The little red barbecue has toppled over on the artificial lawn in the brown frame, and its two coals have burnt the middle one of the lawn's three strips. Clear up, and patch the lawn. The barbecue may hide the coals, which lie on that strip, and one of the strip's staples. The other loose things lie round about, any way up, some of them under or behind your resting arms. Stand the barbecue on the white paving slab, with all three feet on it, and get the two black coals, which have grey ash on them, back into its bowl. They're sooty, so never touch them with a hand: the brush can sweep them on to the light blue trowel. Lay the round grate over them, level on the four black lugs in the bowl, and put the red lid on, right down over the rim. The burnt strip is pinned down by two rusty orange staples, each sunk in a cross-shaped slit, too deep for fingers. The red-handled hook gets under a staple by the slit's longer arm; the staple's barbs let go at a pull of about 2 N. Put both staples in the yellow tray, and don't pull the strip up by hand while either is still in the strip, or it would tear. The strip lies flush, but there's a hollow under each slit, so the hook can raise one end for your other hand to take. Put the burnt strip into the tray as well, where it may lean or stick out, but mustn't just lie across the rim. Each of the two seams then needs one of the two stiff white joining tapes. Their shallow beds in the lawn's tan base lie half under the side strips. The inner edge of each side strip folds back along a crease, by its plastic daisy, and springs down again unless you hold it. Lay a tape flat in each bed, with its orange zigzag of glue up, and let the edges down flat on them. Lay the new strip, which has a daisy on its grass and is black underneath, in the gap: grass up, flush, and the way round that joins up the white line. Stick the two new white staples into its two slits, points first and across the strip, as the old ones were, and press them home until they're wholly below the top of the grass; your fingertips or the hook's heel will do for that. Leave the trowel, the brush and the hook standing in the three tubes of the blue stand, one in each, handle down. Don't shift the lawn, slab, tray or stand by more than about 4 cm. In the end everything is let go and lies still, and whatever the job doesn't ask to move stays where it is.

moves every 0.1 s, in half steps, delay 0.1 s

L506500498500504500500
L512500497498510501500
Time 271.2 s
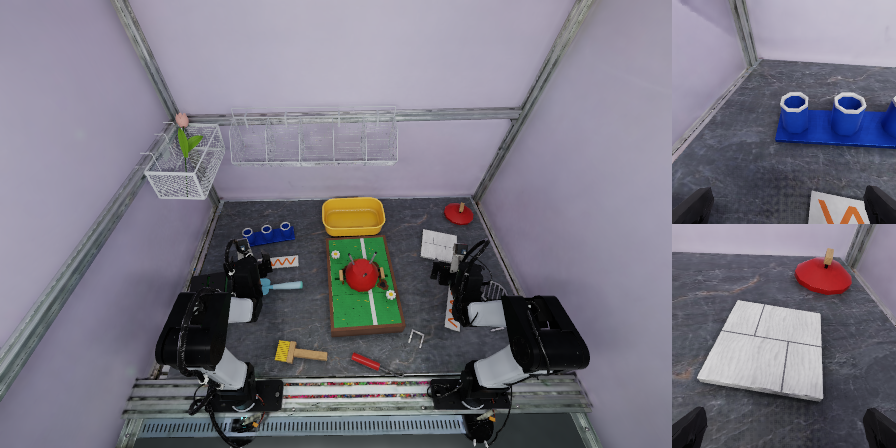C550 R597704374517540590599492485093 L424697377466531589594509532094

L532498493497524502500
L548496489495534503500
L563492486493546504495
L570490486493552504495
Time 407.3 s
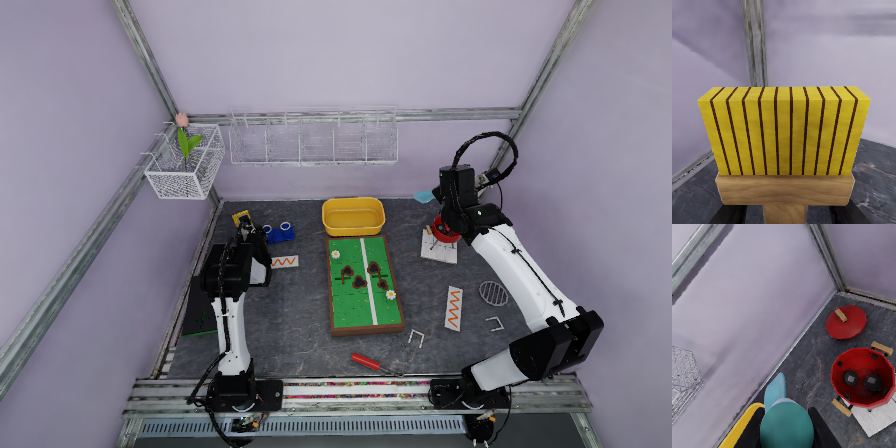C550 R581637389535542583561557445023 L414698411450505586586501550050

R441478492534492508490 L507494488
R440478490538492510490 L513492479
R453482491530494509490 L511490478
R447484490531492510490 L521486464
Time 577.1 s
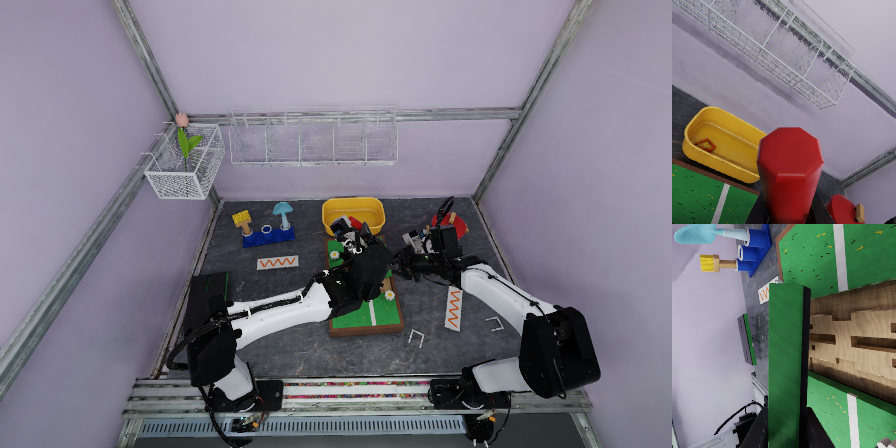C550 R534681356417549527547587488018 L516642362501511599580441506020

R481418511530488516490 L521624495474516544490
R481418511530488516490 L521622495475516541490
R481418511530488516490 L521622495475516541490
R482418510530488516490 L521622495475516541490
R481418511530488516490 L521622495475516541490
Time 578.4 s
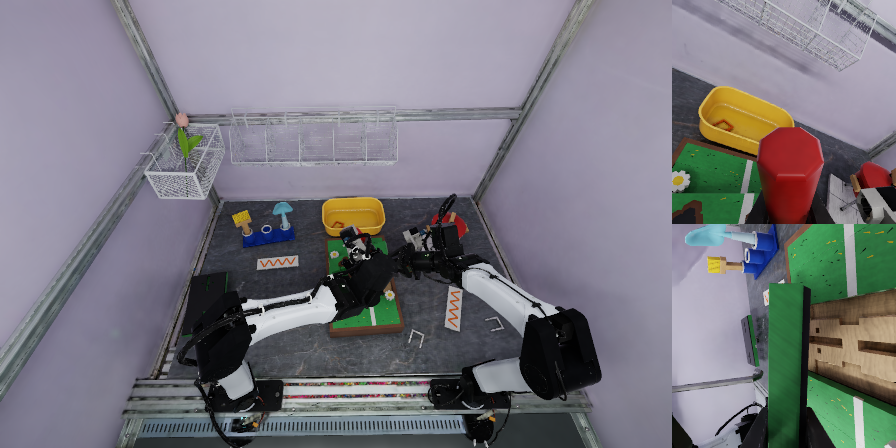C550 R534678357416547528546588491018 L519656362504520598589454506020

R485444503522490511490 L498512497495502511490
R488456501518490509490 L498514497495502511490
R488456501518492509490 L499516496495504511490
R488458501517492510490 L499516496493504512490
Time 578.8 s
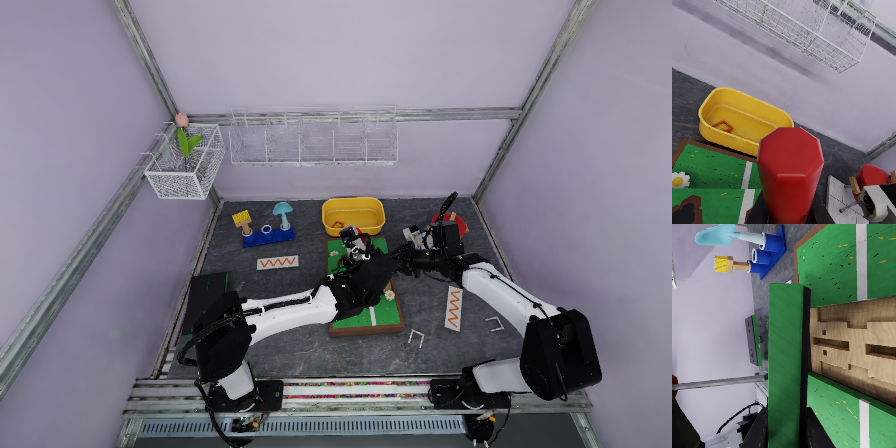C550 R533676357416545529546589494018 L519656362504520598588453506020

R488458501517492510490 L499516496493504512490
R489460498514492510490 L498518494493504512490
R489458498514492510490 L499518496493504512490
R489460498514492510490 L499518496493504512490
R489460498514492510490 L499518496493504512490
R489460498514492510490 L499518496493504512490
R489460498514492510490 L499518496493504512490
R489458498514492510490 L498518494493504512490
R489460498514492510490 L498518494493504512490
R489462498514492510490 L498518497493502512490
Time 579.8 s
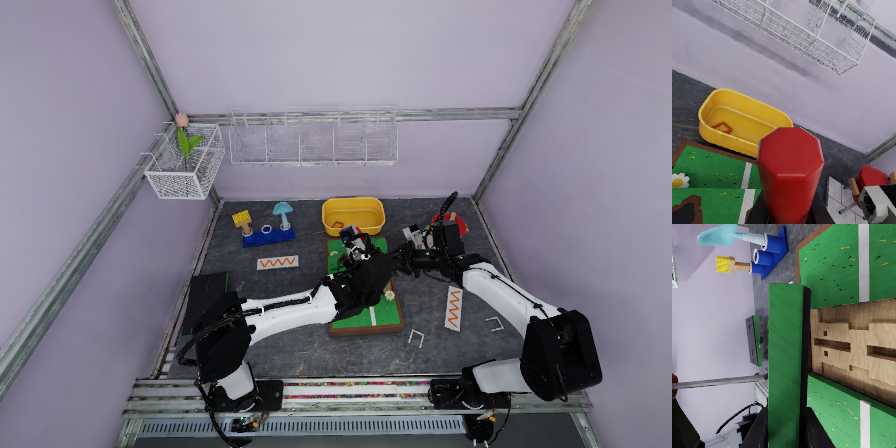C550 R533676357415545529545589495018 L519655362504519598588453506020

R487466499513492508490 L499520496493502512490
R488466501513492508490 L499520496493502512490
R488466501513492508490 L499522496493502512490
R488466501513492508490 L499522496493502512490
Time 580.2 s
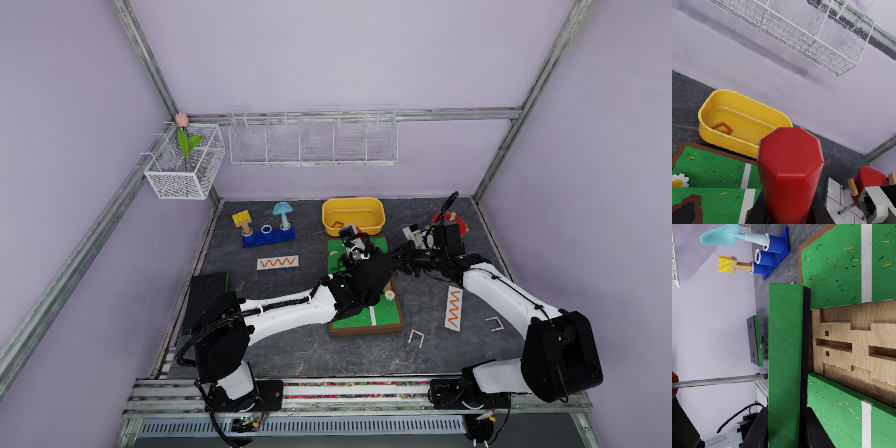C550 R533675357415544529545589496018 L518655362504519598588453506020

R488466501513492508490 L499522496495502511490
R488466501513492508490 L494514495492502513490
R490468500513492508490 L488508493491504516490
R490470500510492508490 L481498493491504518490
R493476500509496506490 L476494492489504520490
R497486502507498503490 L476488492487504521490
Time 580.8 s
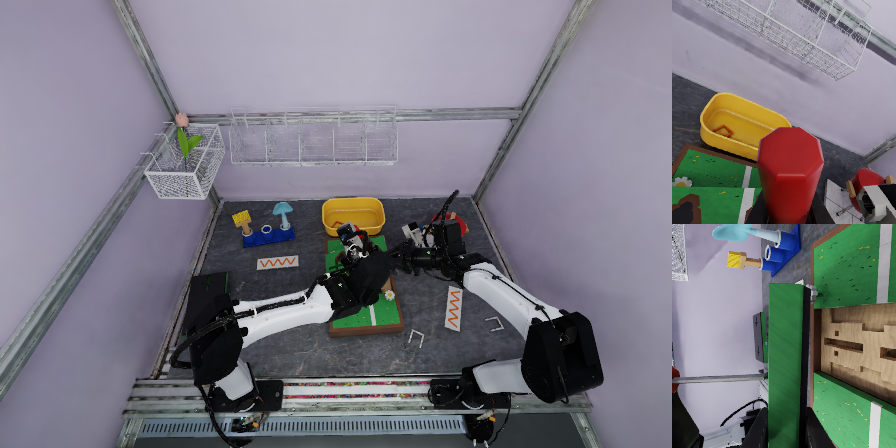C550 R532672357413541528542591500018 L517651361504519598588453506020

R502496506 L474484494489506520490
R506506508 L471480496490504517490
R508516509497508495490 L467472498492502513490
R515542512488512489490 L462454497493498504490
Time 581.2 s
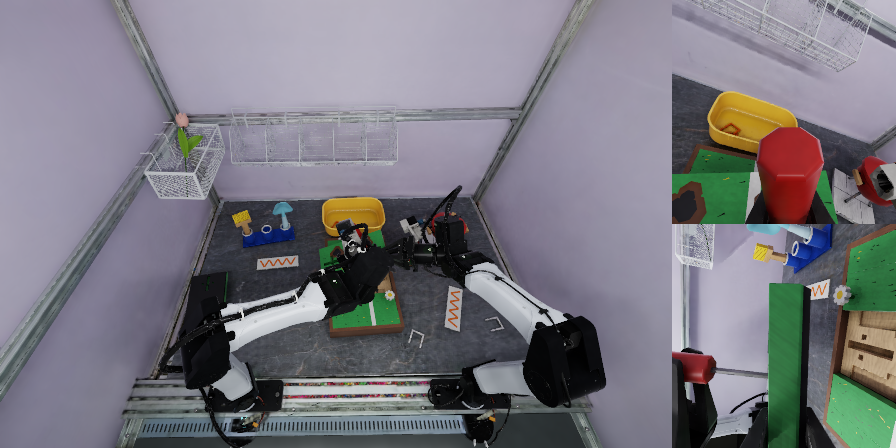C550 R530665356409532525536593511018 L515650360506525597592461504020

R519558514481516486490 L459442496494496495490
R520566515477518484490 L446448503490488482490
R521570517476520482490 L435460511486480476490
R523574520476522482490 L419478519480470470490
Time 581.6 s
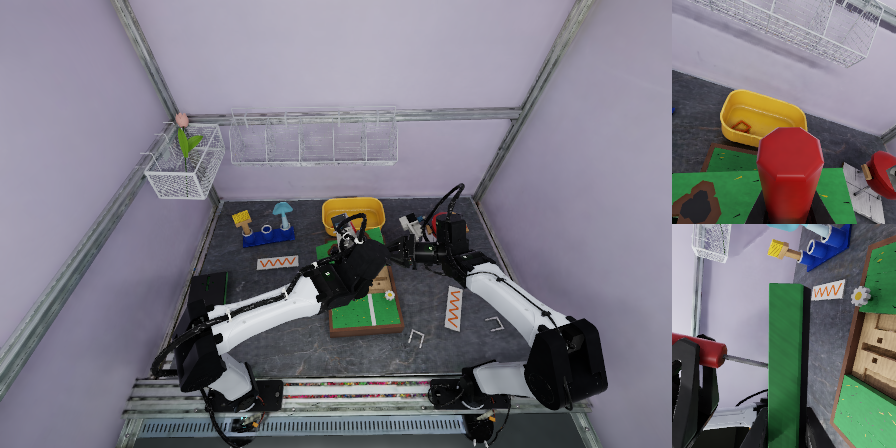C550 R529661355407529523533593516018 L511648360505531595592462507020

R526578521475522481490 L400486524477460470490
R528580520474522479490 L389494525476454468490
R532582522480522477490 L375496527474446469490
R535586522482522476490 L365500526474440469490
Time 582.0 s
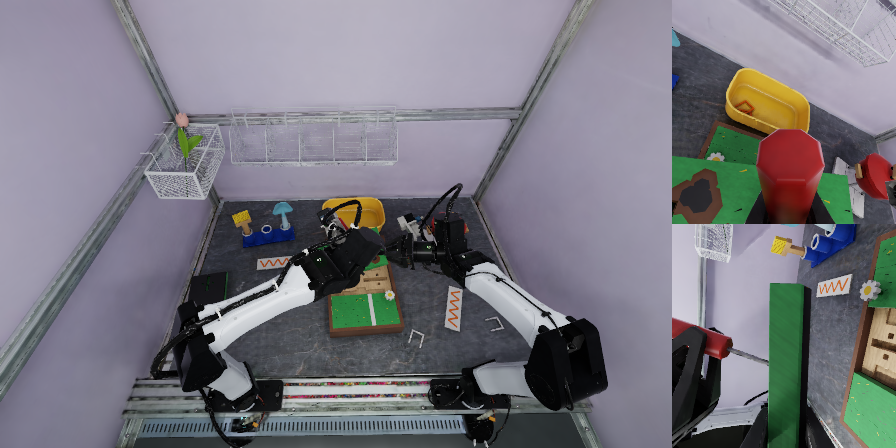C550 R527660354407528522531594512018 L507648361506545589584450519020

R534592518482520476490 L354504524474436472490
R537600509476518475490 L345506521474434476490
R537600509478516474490 L352500521484440491490
R542608501472516473490 L342500520485438496490
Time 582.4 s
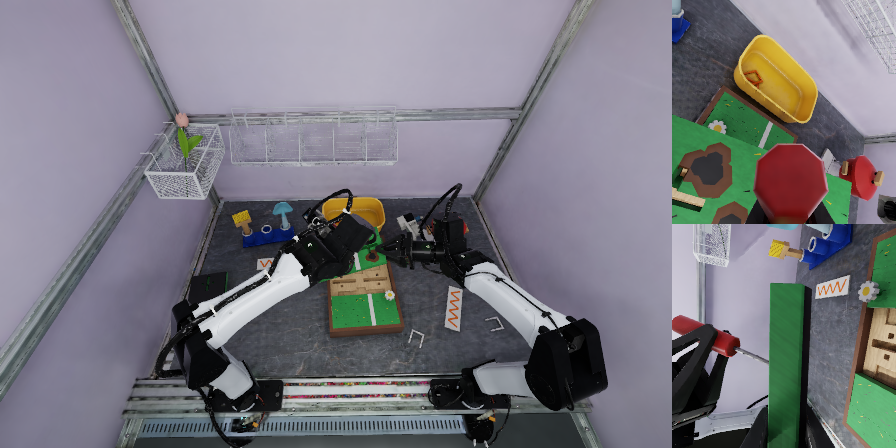C550 R527660355407529524532594509018 L504651361510560580568438538020

R542606501474514472490 L346494522491442508490
R541604504475514474490 L350486524498446516490
R541600504478514474490 L351480526505448525490
R542600505476514475490 L353478529509450530490
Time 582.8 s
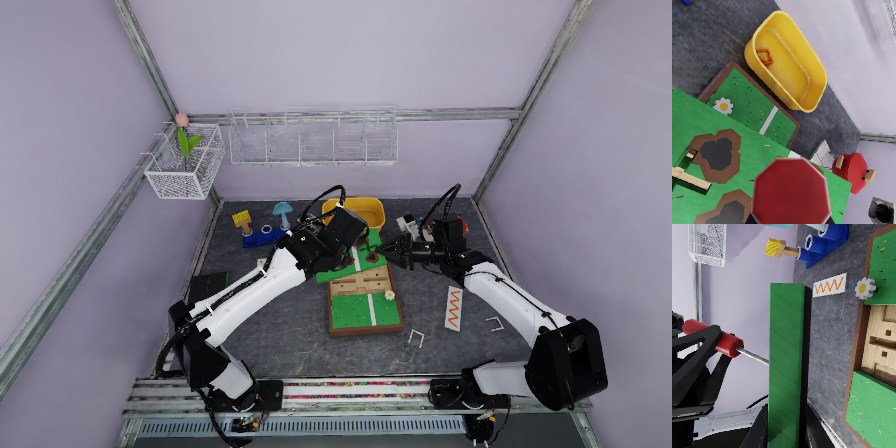C550 R527661355408530523533594508018 L503653360515567573559435548020

R541600504476514475490 L353478529510452532490
R542600505476514475490 L353476529511452534490
R542600505478514474490 L353476529511452534490
R542600505478514474490 L353476529511452534490
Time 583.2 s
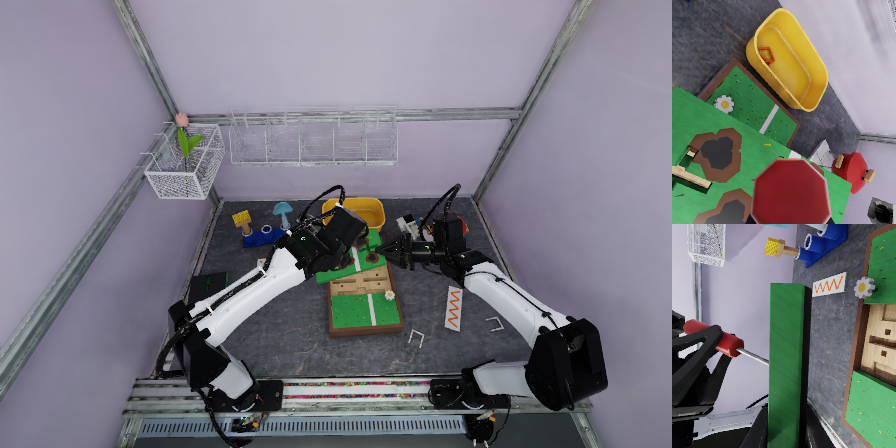C550 R527661354408531523533594507018 L503653360515567572558435549019

R542600505478514474490 L353476529511452534490
R541600506478514474490 L353476529511452534490
R541600506477514477490 L354476531512452535490
R541600506477514477490 L354476531512452535490
R541600506477514477490 L354474531512452535490
R500500500500500500490 L500500500500500500490
hold
L493500504
R505504504 L489502502
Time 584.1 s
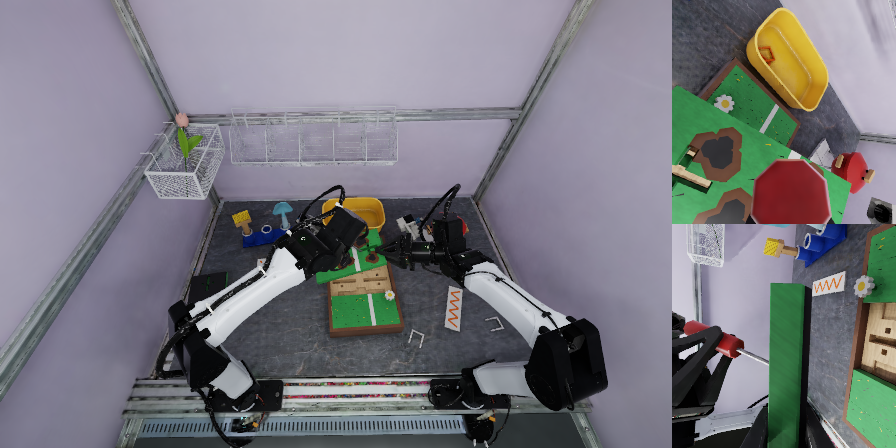C550 R527661354408531523533594506018 L503653360515567572558435549020

R505504504 L489502502
R504504502 L489502502
R500502500 L489502502
R499500498500498500490 L489502502
L489502502
L489502502
L491502501
L491502501
L491502501
L491502501
L491502501
L491502501
L492502503
L492502503
L494502502
L492502503
L492502503
L492502503
L494502502
L492500503503498508490
L492496506506500513490
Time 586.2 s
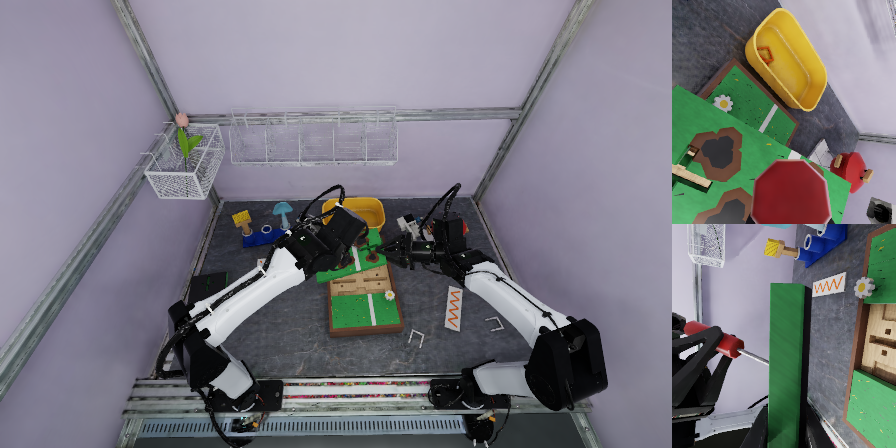C550 R527661355408531523533594507018 L503653360515567573558434548020

L490492507511502519490
L491488508515502526490
R499506498 L494488509517504529490
R499506498 L496488508518504534490
R499508498 L498490508518504534490
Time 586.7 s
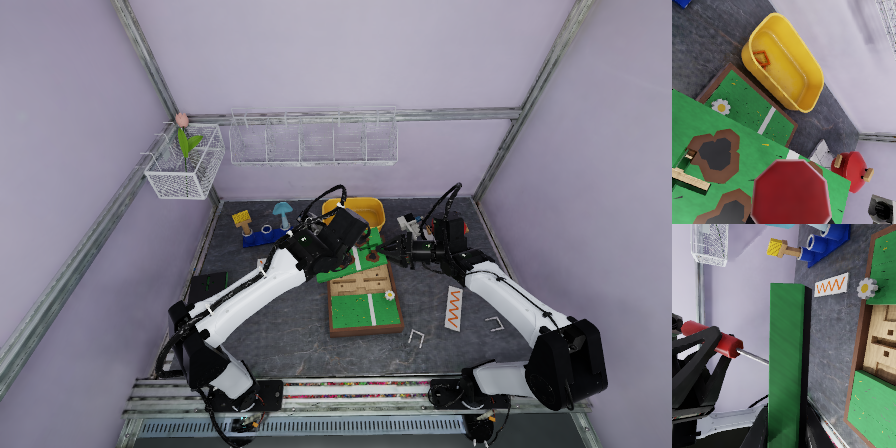C550 R527660355407530523532594508018 L503651360514565575562435545020

R500510500 L500492510517504532490
R500512500496504498490 L502494511517504532490
R501512502493504497490 L502496511517502532490
R501512502493504497490 L504498509517502532490
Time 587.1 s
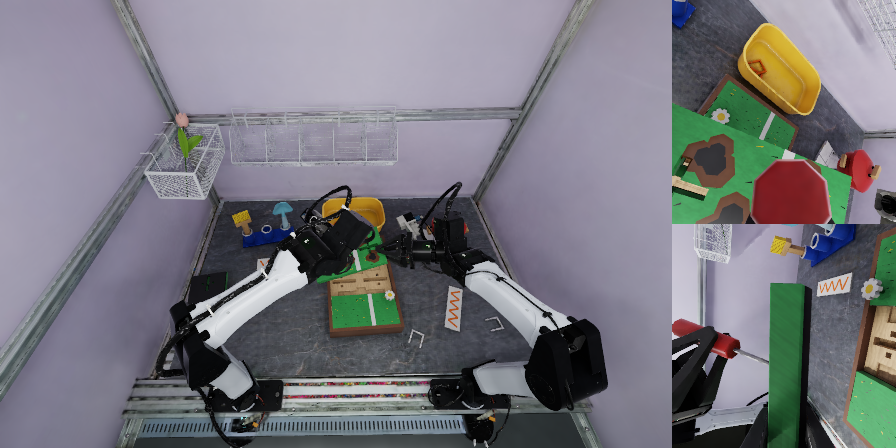C550 R527659354407529522532594511018 L504649360512562577569439539020

R501514502491506497490 L505498511516502530490
R501514502489506498490 L508498512517502529490
R502514503487508499490 L510498510517502529490
R502514503486508497490 L510498510519502528490
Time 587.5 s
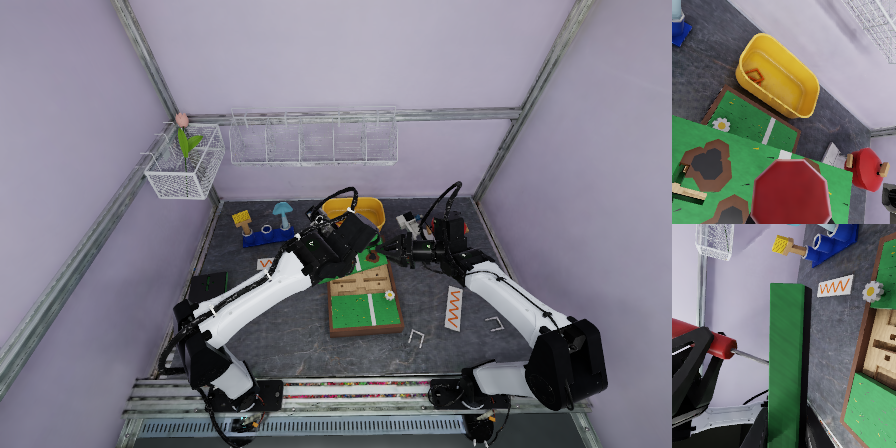C550 R527659354407528522532594514018 L505648359509559580575443533020

R502514503484508498490 L511498512518500526490
R502516503484508498490 L511498512518500526490
R502516503484508498490 L512498511518500526490
R502518503484508498490 L512496511520500525490
